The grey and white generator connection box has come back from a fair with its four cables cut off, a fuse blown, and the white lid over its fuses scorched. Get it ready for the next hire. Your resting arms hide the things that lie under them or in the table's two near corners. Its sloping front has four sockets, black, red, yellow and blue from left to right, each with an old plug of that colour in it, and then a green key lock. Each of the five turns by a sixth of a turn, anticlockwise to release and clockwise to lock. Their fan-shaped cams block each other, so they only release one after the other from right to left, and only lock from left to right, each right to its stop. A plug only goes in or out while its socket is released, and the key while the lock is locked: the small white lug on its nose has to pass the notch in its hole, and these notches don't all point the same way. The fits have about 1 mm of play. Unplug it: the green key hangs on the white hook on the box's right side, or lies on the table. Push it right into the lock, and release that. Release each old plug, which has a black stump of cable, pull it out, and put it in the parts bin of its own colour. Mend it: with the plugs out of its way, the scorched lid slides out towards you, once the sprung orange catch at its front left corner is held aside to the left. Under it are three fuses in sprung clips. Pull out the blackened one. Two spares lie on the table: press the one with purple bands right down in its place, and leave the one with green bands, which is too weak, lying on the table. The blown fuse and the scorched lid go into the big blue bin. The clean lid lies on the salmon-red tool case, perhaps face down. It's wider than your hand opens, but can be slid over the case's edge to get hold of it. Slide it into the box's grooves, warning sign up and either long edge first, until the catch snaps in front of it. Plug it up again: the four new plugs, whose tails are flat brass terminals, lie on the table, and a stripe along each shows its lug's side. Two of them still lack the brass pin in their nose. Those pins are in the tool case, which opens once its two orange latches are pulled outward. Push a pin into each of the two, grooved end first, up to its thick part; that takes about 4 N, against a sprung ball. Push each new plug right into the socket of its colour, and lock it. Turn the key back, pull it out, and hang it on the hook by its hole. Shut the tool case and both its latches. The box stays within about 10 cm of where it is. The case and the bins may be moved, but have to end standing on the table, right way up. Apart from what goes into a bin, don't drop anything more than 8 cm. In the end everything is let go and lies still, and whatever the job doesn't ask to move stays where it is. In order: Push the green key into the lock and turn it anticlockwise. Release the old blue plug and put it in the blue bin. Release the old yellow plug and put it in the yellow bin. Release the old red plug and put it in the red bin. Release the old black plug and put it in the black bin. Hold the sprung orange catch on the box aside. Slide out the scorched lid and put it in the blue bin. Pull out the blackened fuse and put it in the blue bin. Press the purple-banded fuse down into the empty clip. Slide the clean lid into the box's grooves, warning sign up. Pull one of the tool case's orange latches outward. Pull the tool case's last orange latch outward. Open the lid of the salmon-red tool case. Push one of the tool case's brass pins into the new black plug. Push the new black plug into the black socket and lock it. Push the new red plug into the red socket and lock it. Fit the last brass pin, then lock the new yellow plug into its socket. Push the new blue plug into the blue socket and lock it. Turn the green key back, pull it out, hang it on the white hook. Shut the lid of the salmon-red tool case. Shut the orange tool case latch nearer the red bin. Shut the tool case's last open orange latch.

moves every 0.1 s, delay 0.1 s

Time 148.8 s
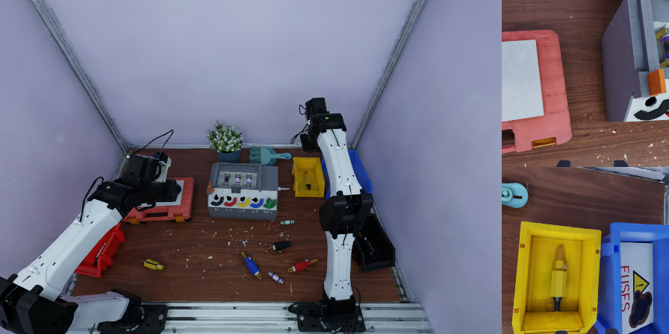C550 R560659412522583551597474500024 L438662367522578559598482488026

R461516505501504502500
R469516505500503501500
R466515504501503501500
R466515502501504502500
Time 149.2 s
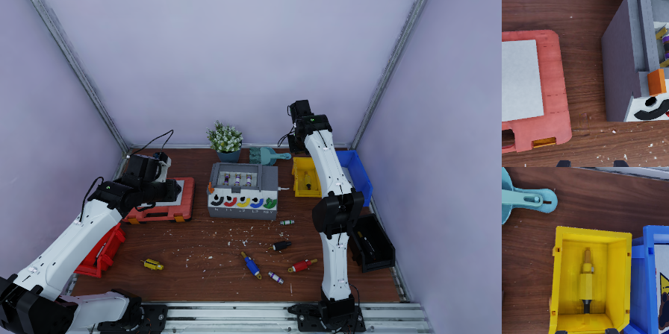C550 R549661413520583552597477499024 L438662367522578559598482488026

R460517502501504502500
R469517502
R467518500500503501500
R466516499501503501500
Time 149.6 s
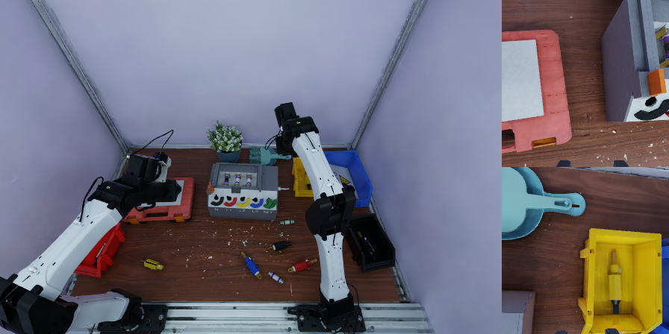C550 R537662412518583553598480498024 L438662367522578559598482488026

R461516497502504502500
R469514498501503501500
R467514496501503501500
R467514495502504501500
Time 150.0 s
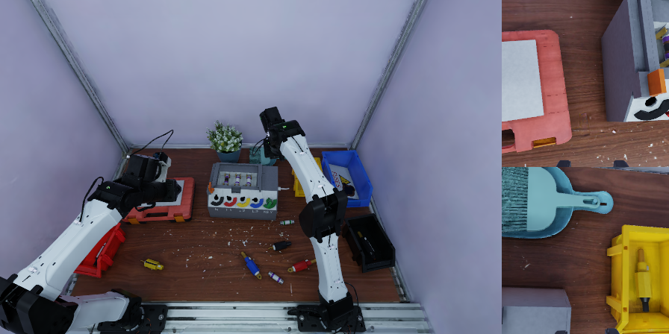C550 R526664410516582554599483497024 L438662367522578559598482488026

R462515494502504502500
R470516496501503501500
R468514494501503501500
R468516493501503501500
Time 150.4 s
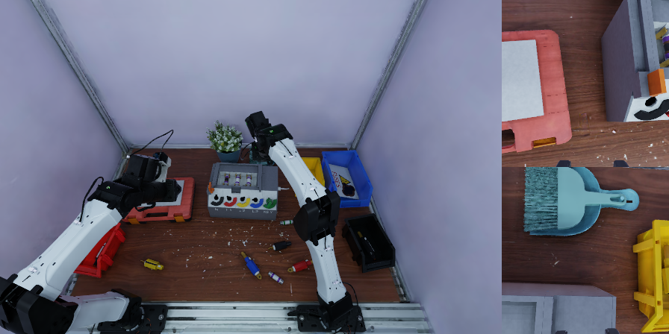C550 R516665407513582556599487495024 L438662367522578559598482488026

R462518490501504501500
R470517493
R468518491501503501505
R469516490502503501505
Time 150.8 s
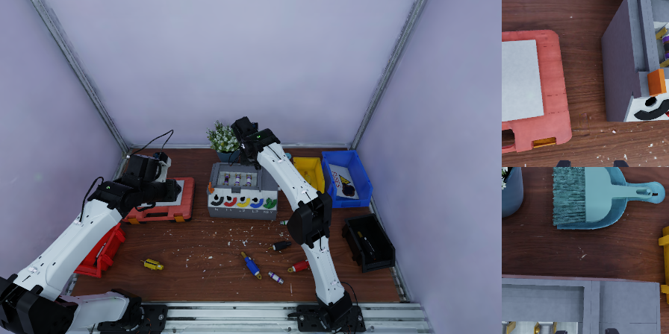C550 R505666404511581557599491495025 L438662367522578559598482488026

R464516487502504502500
R472512490502503501500
R470511488502503502500
R470514487502503502500
